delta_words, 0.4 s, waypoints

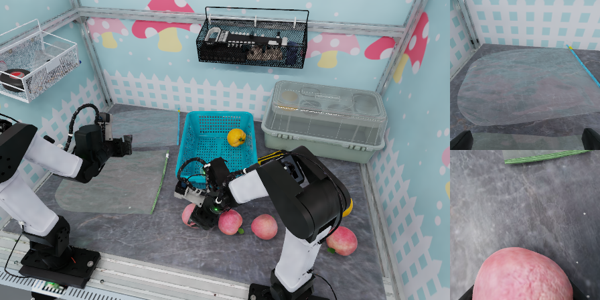R -90 710 465, -60 78 17, 29 1 96, 62. L -378 625 724, 4 31 95, 100 1 -4, 94. Camera 744, 0 69 73, 100 0 0

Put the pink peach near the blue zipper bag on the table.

R up 1 near 2 tipaway 1 ccw 1 tipleft 2 open 25 L right 0 tipaway 0
